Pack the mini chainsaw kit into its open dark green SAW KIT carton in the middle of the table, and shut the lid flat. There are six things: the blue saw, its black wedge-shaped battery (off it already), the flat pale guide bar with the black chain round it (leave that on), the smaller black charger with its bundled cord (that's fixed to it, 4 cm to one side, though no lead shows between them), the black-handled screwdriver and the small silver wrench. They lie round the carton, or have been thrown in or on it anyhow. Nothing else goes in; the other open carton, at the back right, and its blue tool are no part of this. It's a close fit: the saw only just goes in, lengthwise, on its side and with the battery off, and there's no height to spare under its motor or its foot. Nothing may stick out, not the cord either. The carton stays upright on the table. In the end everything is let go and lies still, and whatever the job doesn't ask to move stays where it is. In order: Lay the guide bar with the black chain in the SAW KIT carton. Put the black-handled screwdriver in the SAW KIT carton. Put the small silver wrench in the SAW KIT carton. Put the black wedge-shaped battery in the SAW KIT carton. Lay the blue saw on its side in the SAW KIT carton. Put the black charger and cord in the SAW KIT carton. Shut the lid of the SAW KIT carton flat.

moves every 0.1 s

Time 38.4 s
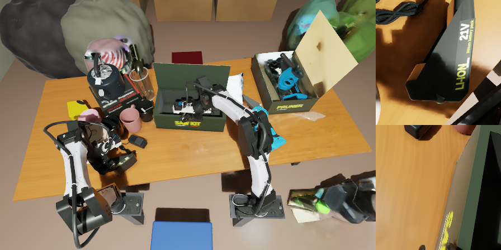C559 R490716391434575498486491599015 L411715339513598513570501429091

R504563514503502493490
R507566513501503490490
R508568513500503489490
R500500500500500500490
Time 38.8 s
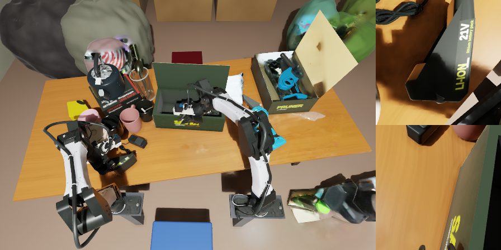C559 R489718390431572497485490598015 L411715339513598514570501429091

R500500500
R501497503
R499495507503501500490
R498493507503501501490
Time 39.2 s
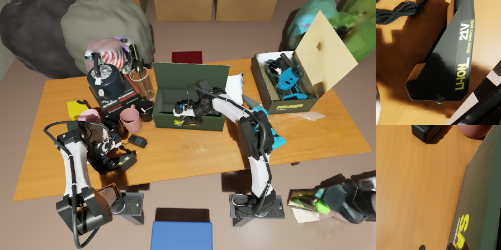C559 R490719389432573494484493598015 L411715339513598514570501429091

R498493508504501501490
R498493508504501501490
R498493508504501501490
R498489507503501501490
R498486506503501501490
R498476505503501501490
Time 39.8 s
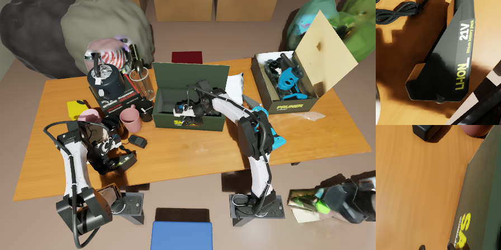C559 R491719388434574494484494599015 L411715339513598514570501429091

R497466505504501502490
R495450507505500503490
R492435508506500506490
R486431518509502508490
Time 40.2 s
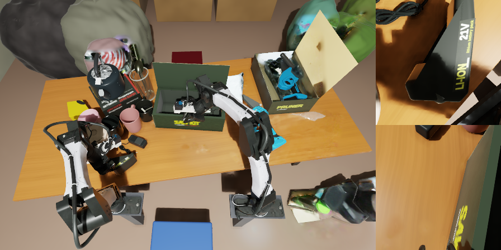C559 R492711389437578494486496599015 L411715339513598514570501429091

R482437525509505507490
R479454534509509506490
R478471540508512504490
R478481540506513503490
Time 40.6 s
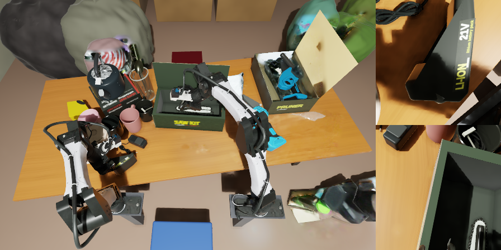C559 R489703400438578507495488599015 L411715339513598514570501429091

R476483541507513503490
R475482541508513504490
R476480541509513504490
R478487537508512504490
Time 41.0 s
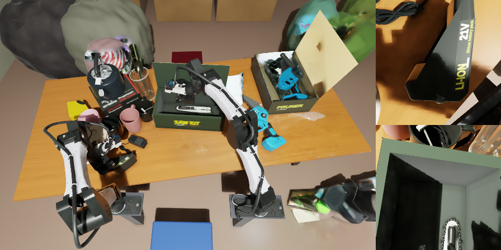C559 R484706414442579520508482598015 L411715339513598514570501429091

R480495532507511504490
R484506520505507504490
R486512511503503505490
R490518502500500504490
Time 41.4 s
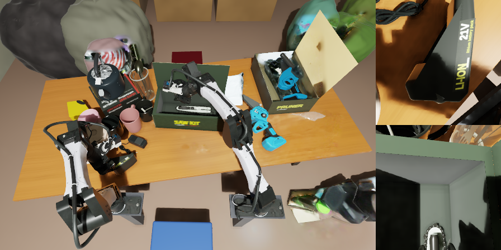C559 R482715422445579527516478596015 L411715339513598514570501429091

R492520497499499504490
R492518497499499506490
R493518496497499506490
R492511497498498507490
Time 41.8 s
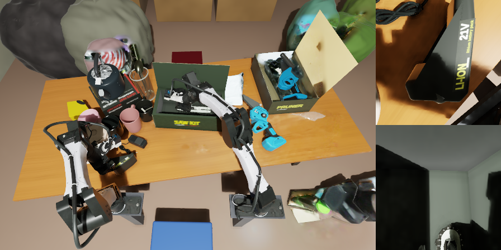C559 R482729421447581524516481597015 L411715339513598514570501429091

R490507499499498508490
R490506498498498508490
R489505497497497508490
R489501498498497508490
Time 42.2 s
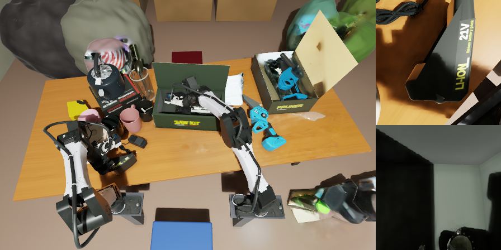C559 R482737421446581523516483597015 L411715339513598514570501429091

R489498499499497508490
R490495500500498508490
R490493500500498508490
R490493500500498507490
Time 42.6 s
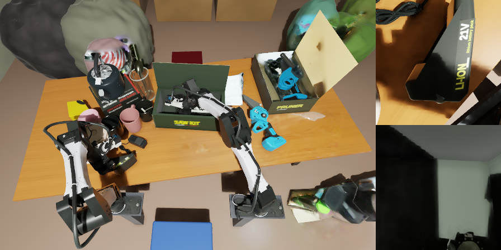C559 R482740420446581522516483597015 L411715339513598514570501429091

R490493500500498507490
R490492500500498507490
R490491500500498507490
R490492499500498507490
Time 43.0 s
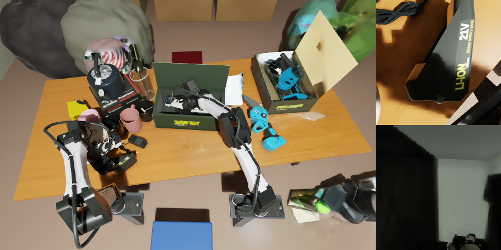C559 R481741421445580523516483597015 L411715339513598514570501429091

R491492499499498507490
R491492498499498506490
R492492498499498506490
R492492498499498506490
R492493498499498506516
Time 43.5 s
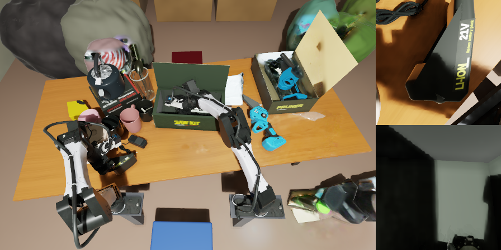C559 R481741421444580523516482597016 L411715339513598514570501429091

R492493498499498506516
R493493498498498505513
R495494498498499504500
R496494500
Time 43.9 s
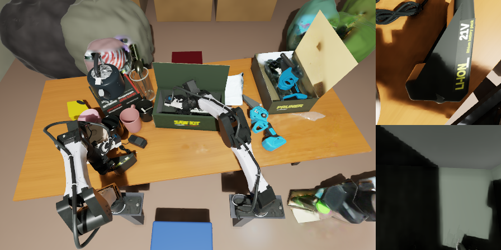C559 R480741420441578521515485598030 L411715339513598514570501429091

R497494501
R499495502
R499495502
R499495503
R499495503
R499495503
R499495503
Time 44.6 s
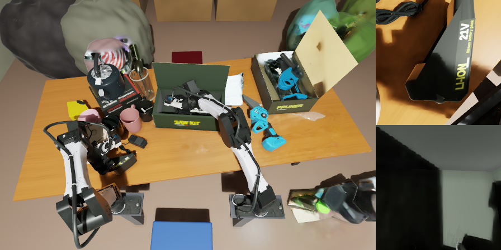C559 R479741420440578520515486598030 L411715339513598514570501429091

R499496502
R500497502
R500498501
R500498501
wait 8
R500496501
R500494501
R499487502
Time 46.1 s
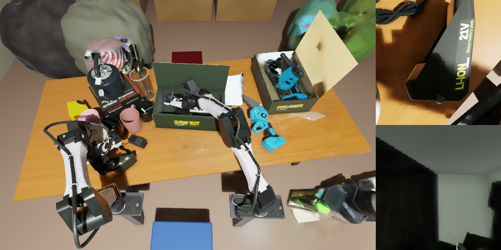C559 R479739421440577521515485598030 L411715339513598513570501429091

R500482501
R500471501502500499500
R500463500503500499500
R502448498505500498500
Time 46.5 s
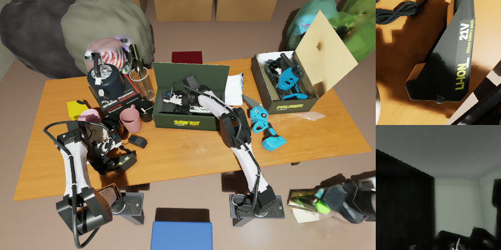C559 R479734421442579520515487598030 L411715339513598513570501429091

R503433498507500498500
R511422491506500496500
R518414486505499494500
R513432490506499496520
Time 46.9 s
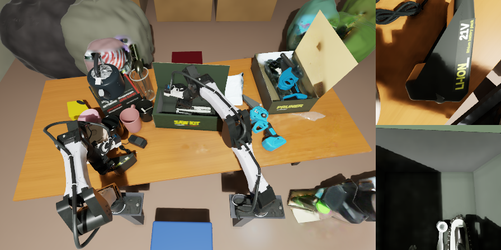C559 R484716417448583518516489598035 L411715339513598513570501429091

R515449490506498497520
R524471480500499494510
R529476474497499492500
R532478472497499492500
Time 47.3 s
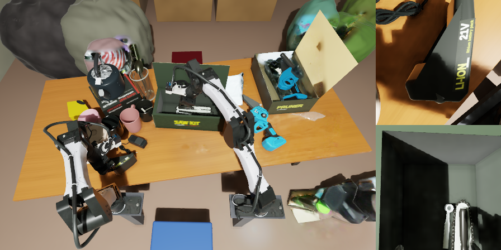C559 R489708411453587515514491599050 L411715339513598513570501429091

R536484471496499492500
R538494470494500491500
R532509472494500491500
R525519475494500492500
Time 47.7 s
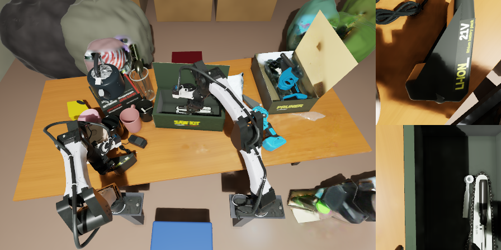C559 R499709402460591508515498599050 L411715339513598513570501429091

R516515482497499494500
R507515489499499497500
R501512494
R499511493
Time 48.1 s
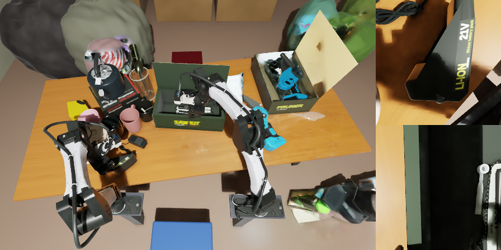C559 R500717401463593506515500599050 L411715339513598513570501429091

R500505492
R500503493
R498501494
R498503493
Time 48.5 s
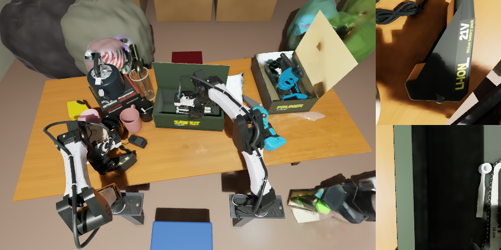C559 R500720401463593506515499599050 L411715339513598513570501429091

R497503493
R497504493
R497506493
R497508493
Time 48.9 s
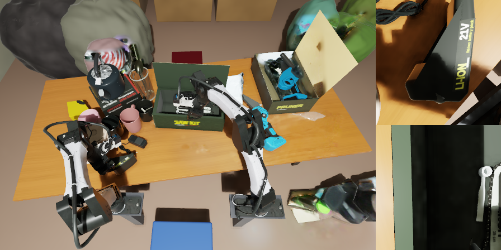C559 R499721401462592507515498599050 L411715339513598513570501429091

R498507493
R499506493
R500505492
R500505492
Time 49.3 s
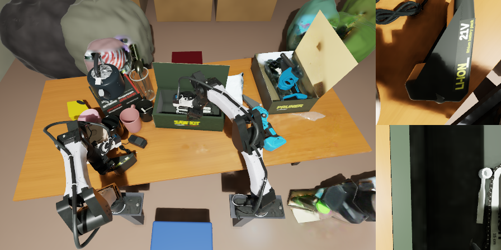C559 R498721401462592507515498599050 L411715339513598513570501429091

R500505492
R500505493498499498460
R500502494499499498460
R500499500501500499471
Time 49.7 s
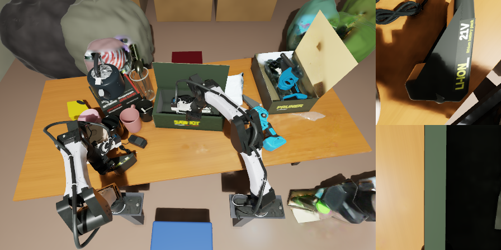C559 R496723397464593502512502599009 L411715339513598513570501429091

R504498508503501500489
R504497507503501500495
R504497507
R504498507
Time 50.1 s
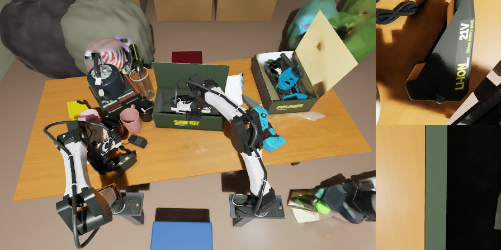C559 R496723397464593503512502599005 L411715339513598513570501429091

R503497507
R503498506
R503497506
R504498506
R504498506
R503497506
R503497506
R503497506
R503497506
R504497506
R503498506
R503498506
R503498506
R503497506
R504497504
R505496502502500500497
R509494496502498500497
R512493490503496500497
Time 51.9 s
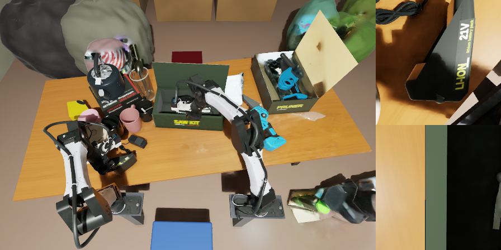C559 R496723397463593505512500599005 L411715339513598513570501429091

R519493482502493500496
R524494475501491499497
R526494470501489499497
R524494467501487499497
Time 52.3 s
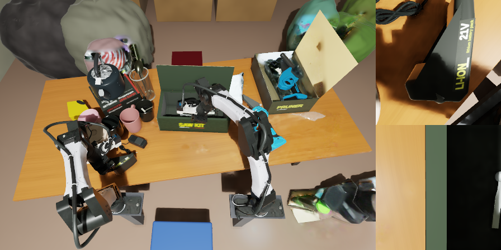C559 R503723392462592505510499600005 L411715339513598513570501429091

R521494466501486499497
R519494467501485499497
R515494470501485500497
R512494472501485500497
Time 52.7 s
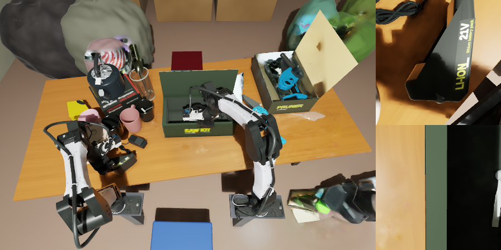C559 R510723385463593503502498600005 L411715339513598513570501429091

R509494477500487500497
R506494480500488500497
R503493484500490501497
R502493486500492501497
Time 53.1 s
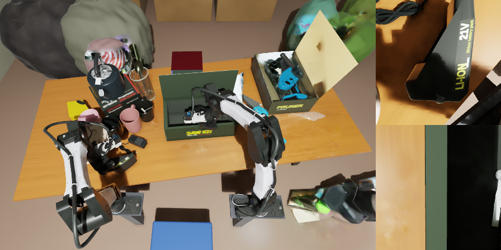C559 R511723383464593501497497600005 L411715339513598513570501429091

R501493487500493501497
R500493488500493501497
R500493488500493501533
R500493488500493501533
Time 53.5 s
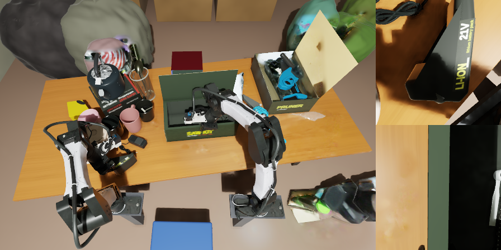C559 R512722382463593502494495600026 L411715339513598513570501429091

R499495489498495501520
R498502491496498500500
R497506493496500501500
R496505495496500501500
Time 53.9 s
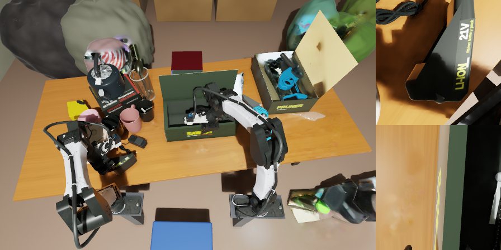C559 R513720380463593501490495599036 L411715339513598513570501429091

R496501496497501501500
R496497499
R498486501500502500500
R498475502503503500500
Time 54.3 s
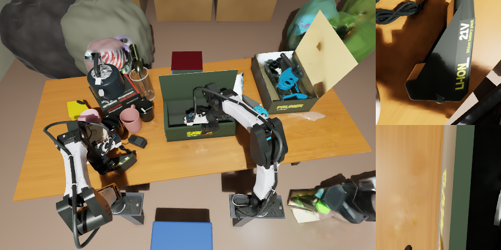C559 R513720380463593499490497599036 L411715339513598513570501429091

R497459506509506499500
R497447507515508499500
R498439520521510498500
R500439532524512497500
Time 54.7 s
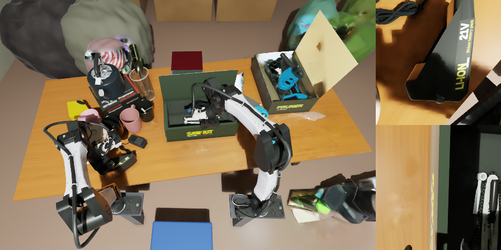C559 R512706381464592513495484599036 L411715339513598513570501429091

R504448549523513495500
R506456558523513494500
R506465558520512494500
R507480554516511493500
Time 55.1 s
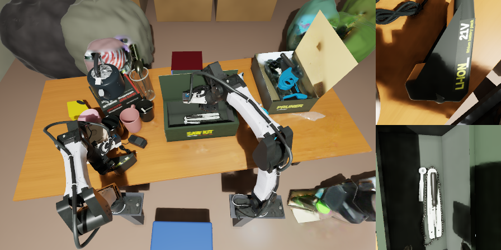C559 R512690396468587537502462592036 L411715339513598513570501429091

R507486551513511493500
R507486549512510494500
R507486545511509495500
R507491536508507496500
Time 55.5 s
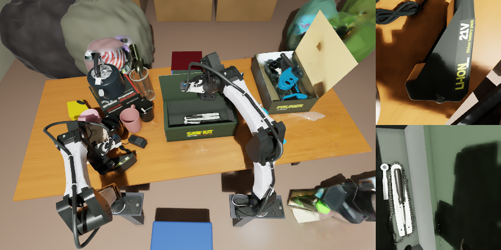C559 R511684408473583549506451587036 L411715339513598513570501429091

R506496531505505496500
R505500528503504497500
R504501525503504497500
R503503522502503498500
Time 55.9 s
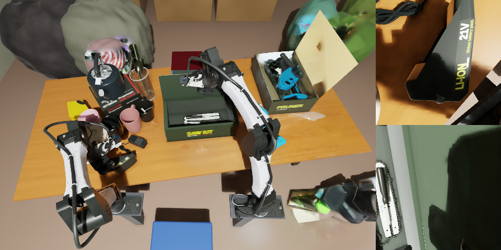C559 R511683414475582551507449586036 L411715339513598513570501429091

R503502520502503498500
R503502519501503498500
R503503518501503498500
R503503516501503498500
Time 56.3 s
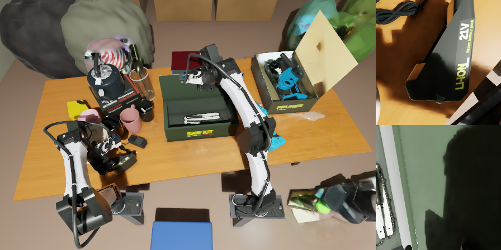C559 R511682417475582552507448585036 L411715339513598513570501429091

R504504515502503498500
R504504516502503498500
R504504514502503498500
R504505512501503498500
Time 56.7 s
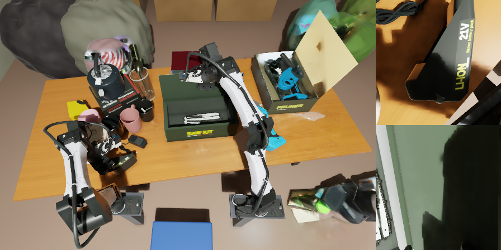C559 R511682419475582552507448585036 L411715339513598513570501429091

R504505510501503498500
R504505510501503498500
R504505510501503498500
R504506510501503498500
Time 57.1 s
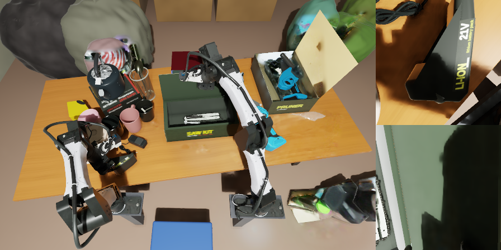C559 R511682420476581553507447585036 L411715339513598513570501429091

R505506508
R504504505
R503501504
R501500502
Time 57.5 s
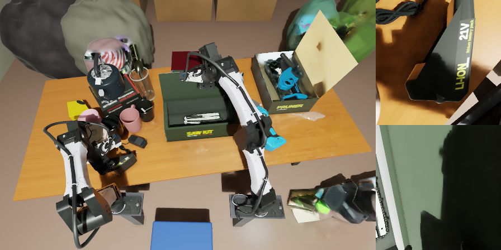C559 R512683421478582553507447585036 L411715339513598513570501429091

hold
hold
hold
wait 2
R501496496499500501464
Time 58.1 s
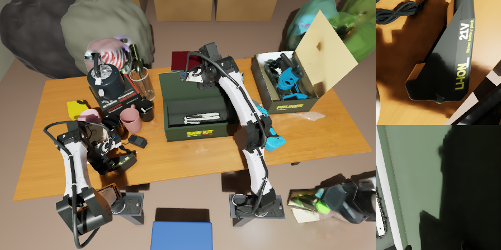C559 R512683422478582554508447584025 L411715339513598513570501429091

R502493492499500501464
R502498483495501503488
R501504474490502504500
R499513468486503506500
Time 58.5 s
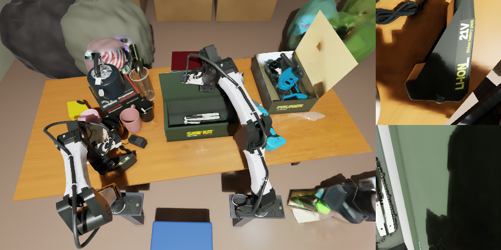C559 R513689419480586548509453588000 L411715339513598513570501429091

R495515466485503509500
R492514467486503510500
R490516469486502511500
R490518470486502511500
